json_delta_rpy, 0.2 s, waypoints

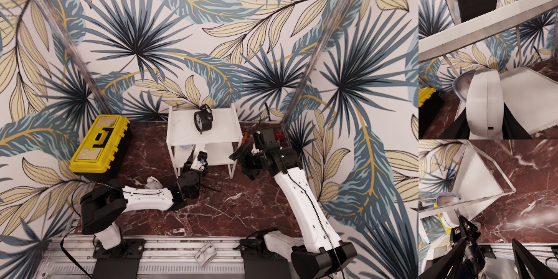R 259 -185 277, 41 42 -81, -48 -65 -58, 73. L 332 -18 233, 100 -7 -3, -7 -94 -32, 39. Camera -104 -67 889, 62 -1 -78, 0 -100 1

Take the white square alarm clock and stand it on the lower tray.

{"right": {"position": {"x": -0.1, "y": 1.5, "z": -0.2}, "rotation": {"roll": -0.2, "pitch": -0.2, "yaw": 0.1}, "grip": 0.80}, "left": {"position": {"x": 12.1, "y": -11.6, "z": -4.6}, "rotation": {"roll": -0.2, "pitch": -1.0, "yaw": -2.5}, "grip": 0.22}}
